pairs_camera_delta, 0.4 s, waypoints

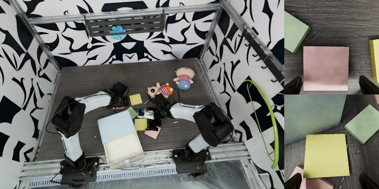R 32 167 936, -57 45 68, 2 -82 57, 87. L -155 62 1017, -1 19 98, 99 -12 3, 88. Camera 909, -2 -55 -83

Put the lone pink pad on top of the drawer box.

R: position x=-14 y=+2 z=-5 rotation rx=-1.5 ry=-4.1 rz=+0.8 | L: position x=-3 y=-11 z=+1 rotation rx=+2.2 ry=-0.6 rz=+0.6
